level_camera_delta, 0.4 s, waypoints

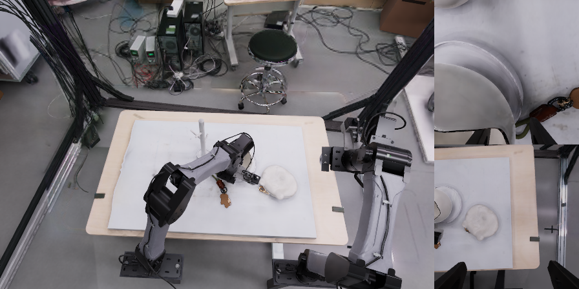R 361 687 365, 3 88 47, 100 0 -8, 92. L 57 943 441, 9 98 19, -42 21 -88, 44. Camera 1022, 0 85 52, 100 0 0

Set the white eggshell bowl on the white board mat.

L498507500500499500499
